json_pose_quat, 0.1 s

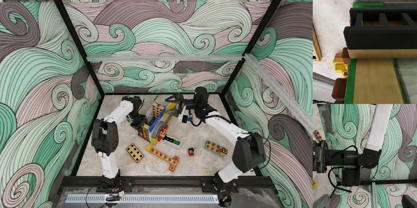R 319 1 344, -10 100 -2, 7 3 100, 88. L 300 146 124, -22 -36 -91, 85 -52 0, 43. Camera -116 52 876, 65 1 -76, 0 -100 -1
{"right": {"position": [0.319, 0.001, 0.344], "rotation": [0.059, 0.008, -0.715, -0.697], "gripper": 0.088}, "left": {"position": [0.300, 0.146, 0.124], "rotation": [0.108, 0.851, 0.477, -0.189], "gripper": 0.043}}

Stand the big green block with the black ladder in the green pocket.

{"right": {"rotation": [0.060, 0.008, -0.715, -0.697]}, "left": {"position": [0.301, 0.147, 0.119], "rotation": [0.105, 0.851, 0.478, -0.191], "gripper": 0.065}}
